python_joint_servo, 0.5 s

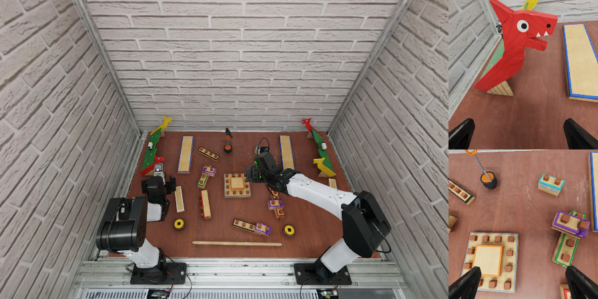R joints 37 93 63 -19 19 27, 378 -91 141, 68 11 -73, 7 -99 -9, 93. L joints 4 92 21 45 -13 7, 377 367 76, 86 28 -43, 21 -96 -20, 93. Camera -118 65 903, 63 0 -78, 0 -100 0
right.servo_j([0.642, 1.627, 1.106, -0.337, 0.329, 0.479])
right.gripper.move(0.093)
left.servo_j([0.063, 1.600, 0.365, 0.790, -0.224, 0.118])
left.gripper.move(0.093)

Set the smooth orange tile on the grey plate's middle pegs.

right.servo_j([0.844, 1.973, 1.493, -0.648, 0.421, 0.715])
